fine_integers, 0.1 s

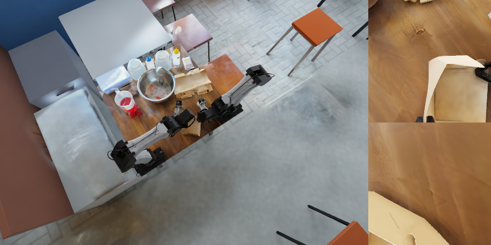R 55 -99 27, 30 37 -88, -27 -85 -45, 0. L 85 23 157, 38 -34 -86, -60 -80 5, 5. Camera -205 188 1128, 25 -17 -95, -55 -84 0
5545,-9874,2710,-26470,4723,-3364,0,8501,2314,15711,26983,-8864,7117,499

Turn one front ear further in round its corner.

6488,-8156,4817,-25351,5286,-3797,0,8501,2314,15711,26983,-8865,7117,0
